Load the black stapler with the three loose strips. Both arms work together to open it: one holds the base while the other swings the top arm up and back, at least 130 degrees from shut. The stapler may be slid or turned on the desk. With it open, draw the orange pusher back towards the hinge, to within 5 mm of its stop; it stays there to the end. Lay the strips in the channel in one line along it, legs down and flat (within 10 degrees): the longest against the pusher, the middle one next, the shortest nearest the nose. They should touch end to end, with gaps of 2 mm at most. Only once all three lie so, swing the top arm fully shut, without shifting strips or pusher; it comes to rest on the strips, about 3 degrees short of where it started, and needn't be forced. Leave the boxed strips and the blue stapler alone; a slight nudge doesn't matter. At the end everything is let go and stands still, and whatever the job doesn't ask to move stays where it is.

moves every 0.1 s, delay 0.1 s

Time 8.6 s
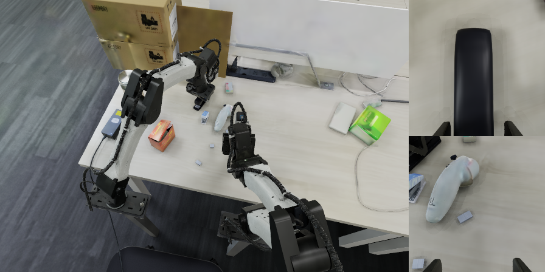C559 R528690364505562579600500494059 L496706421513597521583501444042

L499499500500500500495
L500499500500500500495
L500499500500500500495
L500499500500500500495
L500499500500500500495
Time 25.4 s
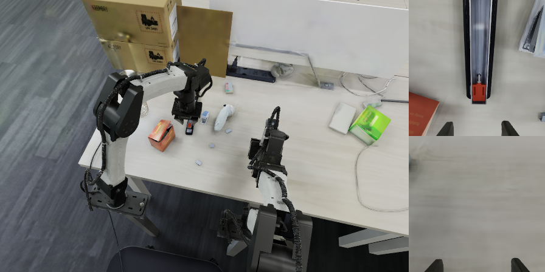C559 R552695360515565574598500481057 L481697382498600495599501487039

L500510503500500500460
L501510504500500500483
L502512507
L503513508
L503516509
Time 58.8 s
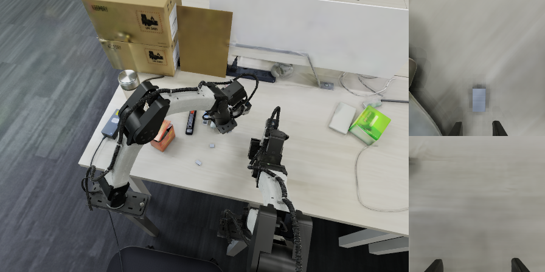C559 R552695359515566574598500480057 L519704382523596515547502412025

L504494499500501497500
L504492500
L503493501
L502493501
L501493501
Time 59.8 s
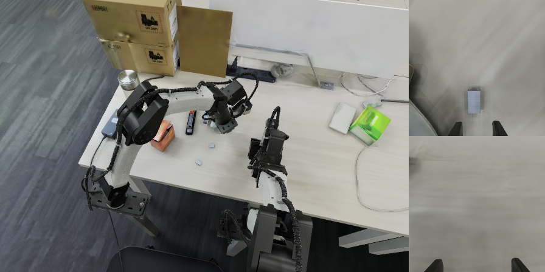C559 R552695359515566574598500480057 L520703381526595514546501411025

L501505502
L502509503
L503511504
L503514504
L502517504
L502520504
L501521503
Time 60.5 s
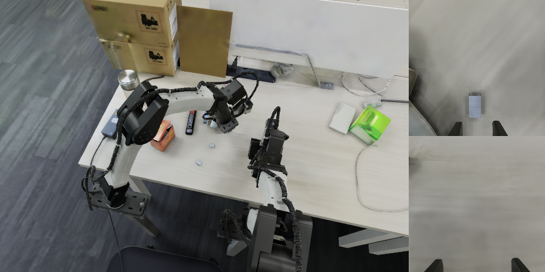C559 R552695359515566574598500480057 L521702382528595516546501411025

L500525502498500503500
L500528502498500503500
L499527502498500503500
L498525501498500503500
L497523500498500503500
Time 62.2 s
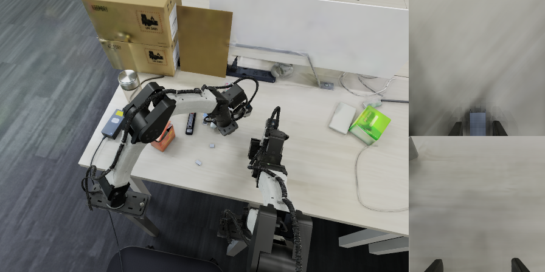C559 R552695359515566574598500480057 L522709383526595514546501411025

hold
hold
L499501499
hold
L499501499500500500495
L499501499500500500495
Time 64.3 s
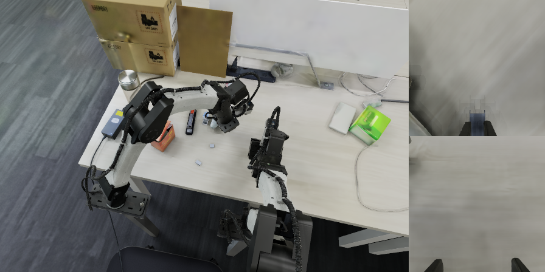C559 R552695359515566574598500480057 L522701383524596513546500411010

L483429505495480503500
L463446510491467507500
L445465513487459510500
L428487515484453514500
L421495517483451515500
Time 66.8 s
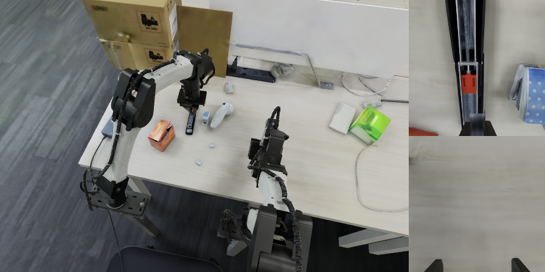C559 R552695359515566574598500480057 L485699397499600494599500486010

hold
hold
hold
hold
hold
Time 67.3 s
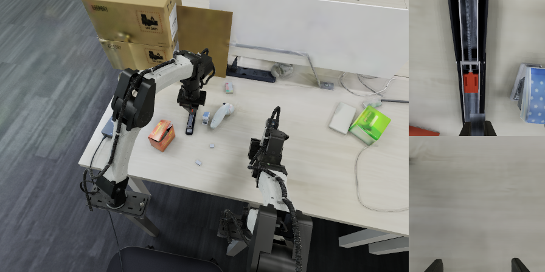C559 R552695359515566574598500480057 L485699397498600494599501486010

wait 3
L497502500
L494503500
L494506499
L495508499
L496510500
L498509503
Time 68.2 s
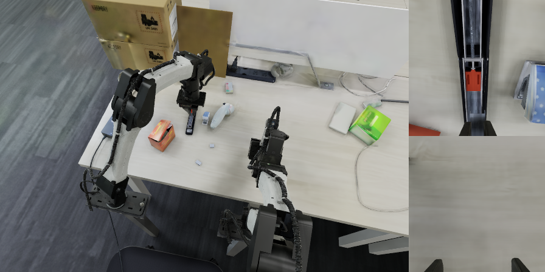C559 R552695359515566574598500480057 L484700396497600493599502486010

L498510503
L498511503
L498510502
L498508503
L498506503
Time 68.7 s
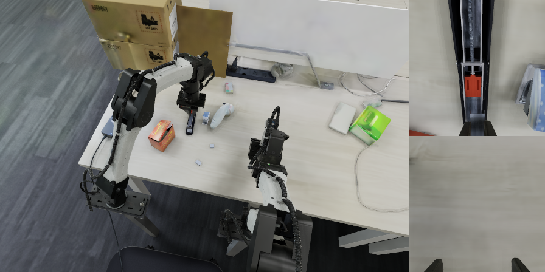C559 R552695359515566574598500480057 L484701396497600493599502486010

L498506502
L498506502
L498506503
L498506502
L498506502
L498501502
L497496502
L497488502
L498480502
L499473502
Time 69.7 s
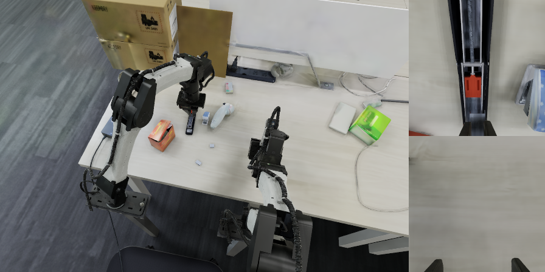C559 R552695359515566574598500480057 L484701396498600493599501486011

L501466501
L501472499
L499480496
L497492494
L498497496
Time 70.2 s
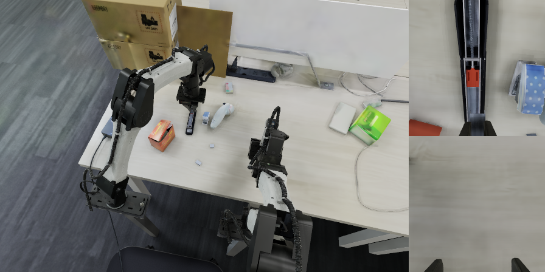C559 R552695359515566574598500480057 L484696397498600494599501486011

L499502497
L499506497
L500507498
L501506500
L502502501
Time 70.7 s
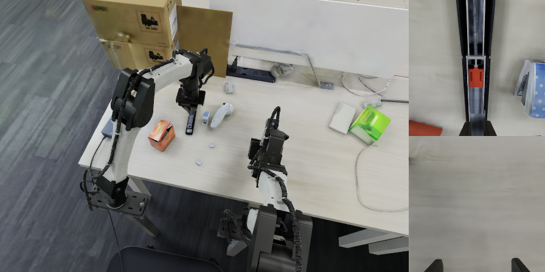C559 R552695359515566574598500480057 L484698396497600493599502486011

L502500501
L502498501
L501498500
L501498499
L501498499
L500498499
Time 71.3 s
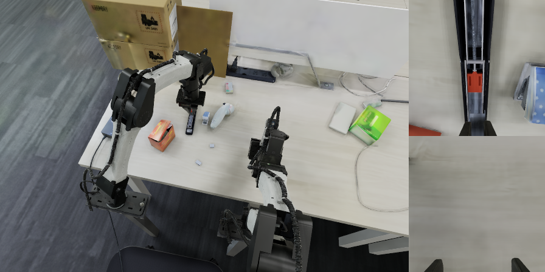C559 R552695359515566574598500480057 L484699396498600493599501486011

L501497500
L501497500
L501496500
L501496500
L501496500
L501496500
L501497500
L501497500
L500497500
L500497501
L500497501
L501498500
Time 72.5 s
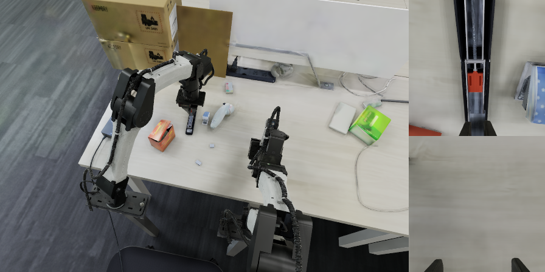C559 R552695359515566574598500480057 L484699396498600494599501486011

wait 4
L498501501
L497502502
L497505502
L498507502
L498509502
L498510502
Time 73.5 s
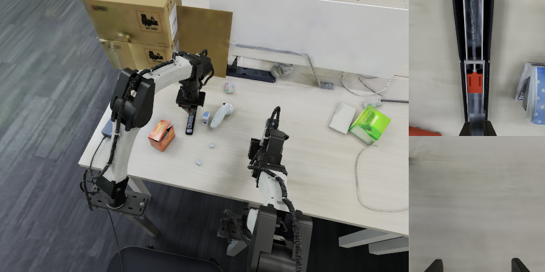C559 R552695359515566574598500480057 L484700397498600494599501485011

L497511502
L498511501
L498509502
L498507502
L498506502
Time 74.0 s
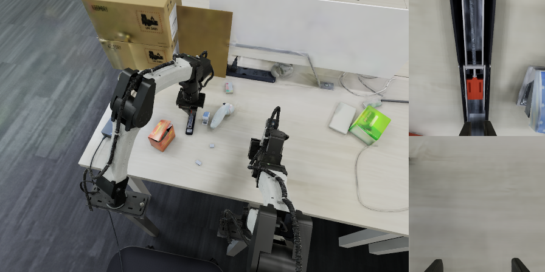C559 R552695359515566574598500480057 L484701396498600494599501485011

L498506502
L498506502
L498506501
L498506500
L498505499
L499503499
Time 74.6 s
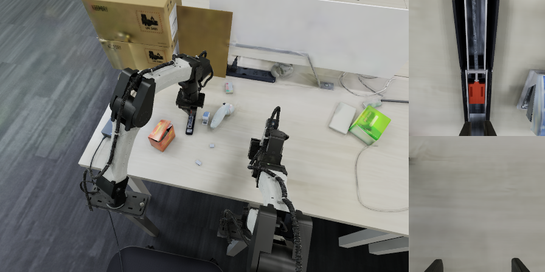C559 R552695359515566574598500480057 L484702397499600495599500486011

L499503499
L499503499
L499503499
L499503499
L499503499
L499503499
L499503499
L500503499
L500502499
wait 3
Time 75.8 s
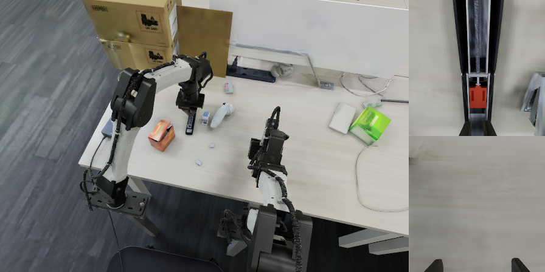C559 R552695359515566574598500480057 L483703397498600494599501486011

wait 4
L500499499500500500514
L500499499500500500513
L500499499500500500509
hold
hold
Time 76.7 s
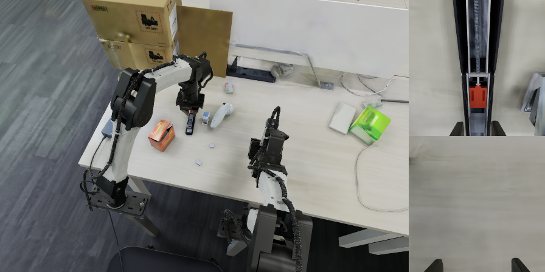C559 R552695359515566574598500480057 L483703397498600494599501486023

hold
L500490500
L500481500
L501471501
L501465501
L502470486502513497500
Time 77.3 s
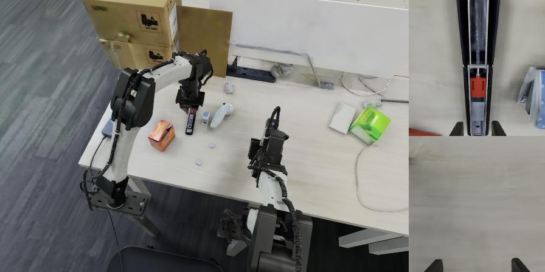C559 R552695359515566574598500480057 L484698398498600494599501486023

L503476471502525495500
L504481464504538492500
L511481468507547488500
L518485471509552484500
L520489471508554482500
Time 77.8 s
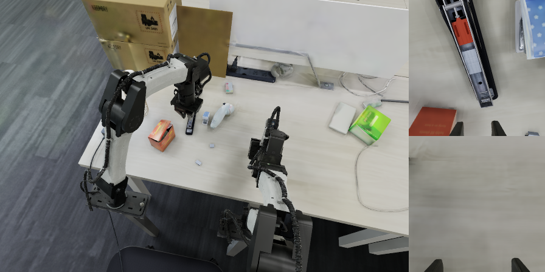C559 R552695359515566574598500480057 L481694384499600493582496443023

L520492468508556481500
L522492467508557481500
L523491466508557480500
L524490466508557480500
L523491465507557479500
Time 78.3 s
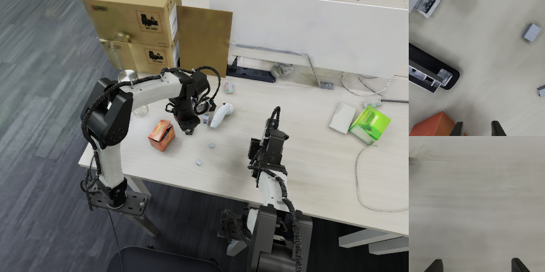C559 R552695359515566574598500480057 L483695371509599492535489407023

L522492463507557480500
L521493463507557480500
L521493463506557480500
L519497466505554480500
L518500468505550481500
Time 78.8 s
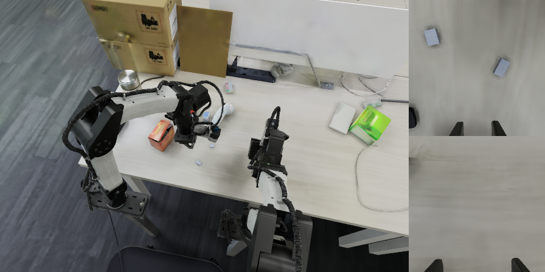C559 R552695359515566574598500480057 L487695357516598485468491406023

L516510475504536484500
L515517482503522487500
L515517491503511489500
L515516496502506490500
L515509498501504491500
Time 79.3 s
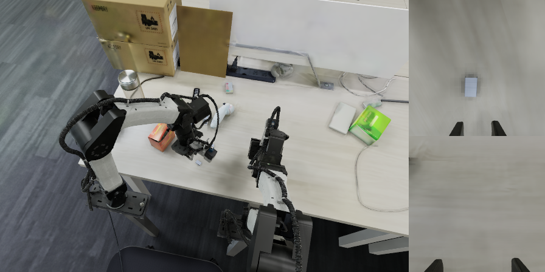C559 R552695359515566574598500480057 L488702350518597483443496418023

L513505497500503492500
L511502496500503493500
L510501494499503494500
L509501494499502495500
L508500494498502495500
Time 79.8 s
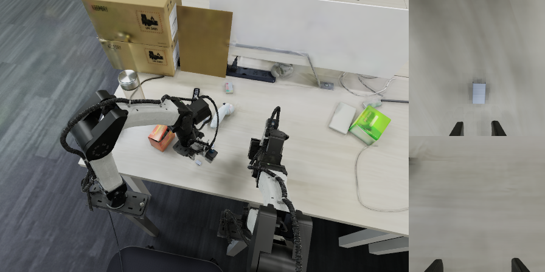C559 R552695359515566574598500480057 L490703351521596484441499419023

L507500495499502496500
L505500496499501497500
L503499498
hold
hold
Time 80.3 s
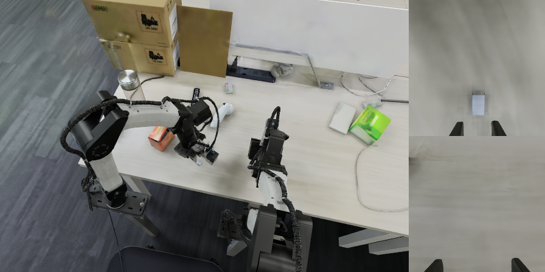C559 R552695359515566574598500480057 L491704349524595482440500420023

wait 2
L500504499500501500500
L500508498
L500510498500502500500
L501511498
L502511498
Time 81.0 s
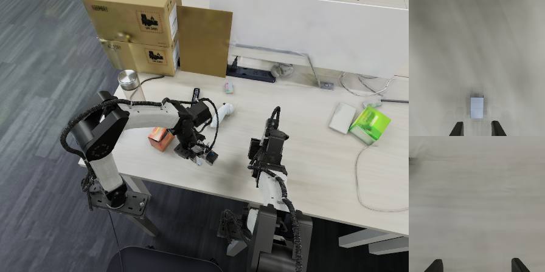C559 R552695359515566574598500480057 L491705349525595482439501420023

L502513498
L502513497
L502513498
L502510499
L501507499
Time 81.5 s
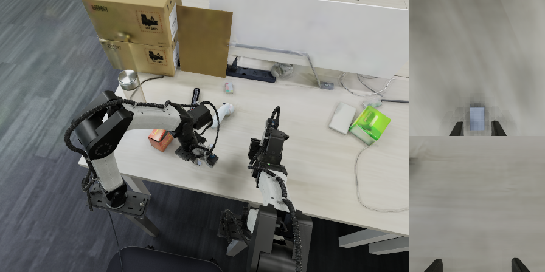C559 R552695359515566574598500480057 L492708348525595482438501421023

L500505499
L499505499
L499505499
L499505499
L499504499
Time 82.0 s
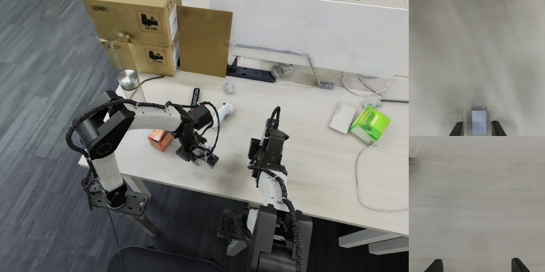C559 R552695359515566574598500480057 L492709349525595482438501421023

L499503499
hold
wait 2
L500500500500499500495
L500500500500499500495
L500500500500499500492
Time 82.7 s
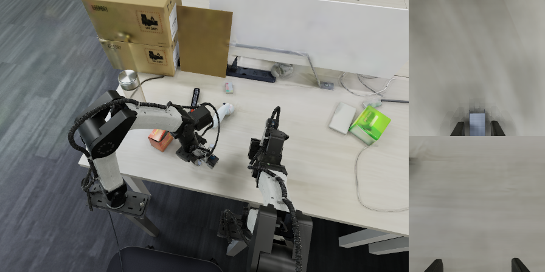C559 R552695359515566574598500480057 L492710348524595481438500421019

L500499500500500500492
L500499500500500500492
L500499500500500500494
L500499500500500500495
L500499500500500500495
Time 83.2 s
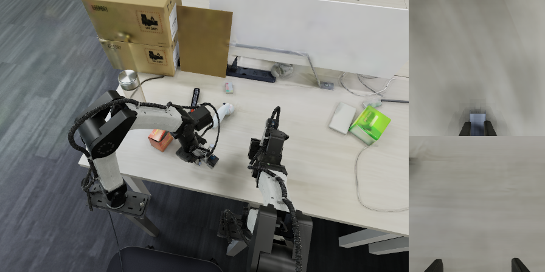C559 R552695359515566574598500480057 L492710348524595481439500421011

L500499500500500500495
L500490500500500500506
L500481500
L500472500
L502462501
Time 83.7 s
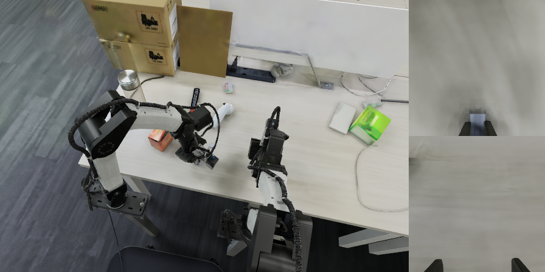C559 R552695359515566574598500480057 L491709348523595480439498421011

L502454507501485501500
L500452511499471505500
L495458520497458509500
L491465528497451511500
L487475534497448513500
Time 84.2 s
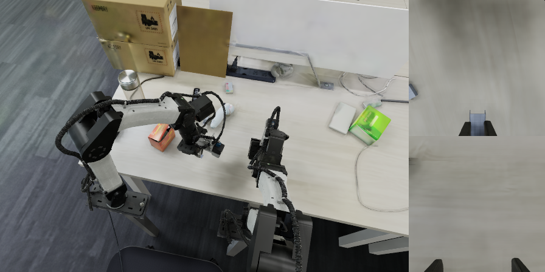C559 R552695359515566574598500480057 L494695351525595484465494407011

L484482538498445514500
L483488543498445514500
L483494545497444515500
L482498547497444515500
L483497547497445515500
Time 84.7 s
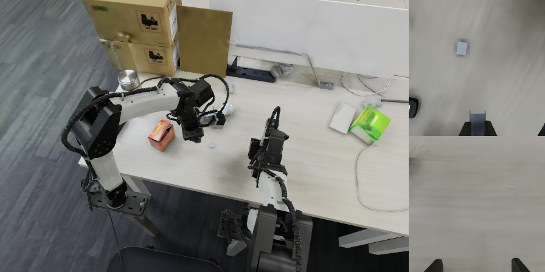C559 R552695359515566574598500480057 L491692365519598492530487405011

L482496547498445515500
L482496547498445515500
L480497545498445515500
L479497542497445516500
L479499538497447516500
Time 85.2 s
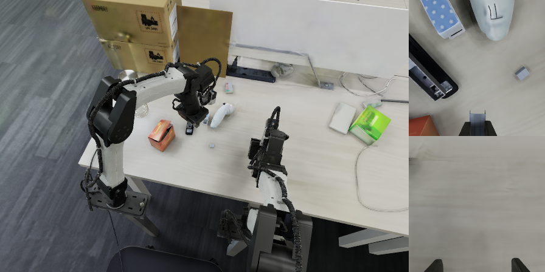C559 R552695359515566574598500480057 L489692380510599495582489444011

L479501534497449516500
L479509526498463513500
L480514520500477510500
L482515513501488508500
L486515511502494507500
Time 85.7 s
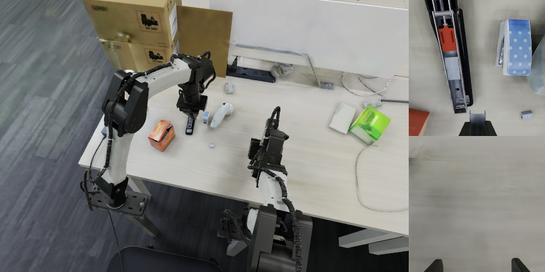C559 R552695359515566574598500480057 L486695388503600492598495482011

L487511510503496506500
L487510510503498505500
L488507510503498505500
L489505511503498505500
L488504511503498505500
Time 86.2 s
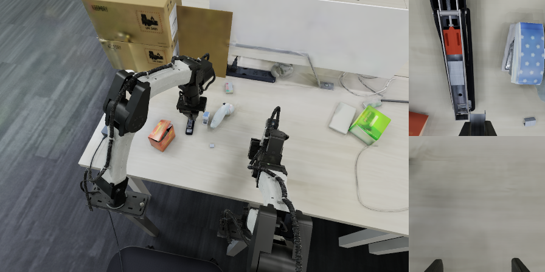C559 R552695359515566574598500480057 L486697388502600492599496484011

L488504510503498505500
L490503509503499504500
L494501507503499503500
L497501504
hold
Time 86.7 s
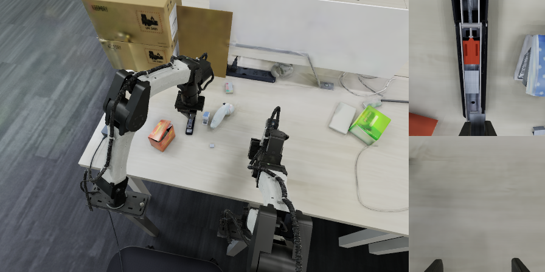C559 R552695359515566574598500480057 L483698390498600494599501486011

hold
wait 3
L499501499
L498502498
L498505498
L498507498
